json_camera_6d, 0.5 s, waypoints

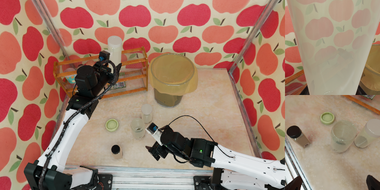R 53 201 734, -55 0 83, 61 -68 40, 95. L -126 -138 716, 39 -71 58, 90 41 -11, 54. Camera 919, -2 -57 -82
{"right": {"position": [0.053, 0.201, 0.734], "rotation": [-0.569, -0.730, -0.380, 0.609, -0.684, 0.402], "gripper": 0.095}, "left": {"position": [-0.126, -0.138, 0.716], "rotation": [0.166, -0.570, -0.805, 0.905, 0.413, -0.106], "gripper": 0.054}}

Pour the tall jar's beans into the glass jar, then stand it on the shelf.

{"right": {"position": [0.025, 0.208, 0.772], "rotation": [-0.342, -0.777, -0.529, 0.814, -0.526, 0.245], "gripper": 0.096}, "left": {"position": [-0.170, -0.199, 0.778], "rotation": [0.028, -0.600, -0.800, 0.978, 0.183, -0.102], "gripper": 0.037}}
